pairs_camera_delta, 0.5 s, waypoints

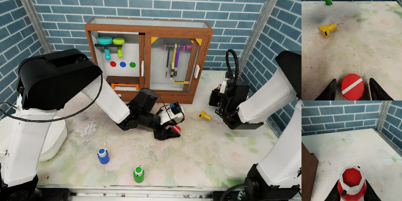R 304 -35 687, 18 -39 90, 98 16 -12, 34. L 100 116 618, 85 34 41, 8 67 -73, 55. Camera 522, 3 -74 -68

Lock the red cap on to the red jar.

R: position x=+0 y=+1 z=+0 rotation rx=+0.1 ry=+0.1 rz=-0.4 grip=-34 | L: rotation rx=-0.4 ry=-0.6 rz=-0.5 grip=-55
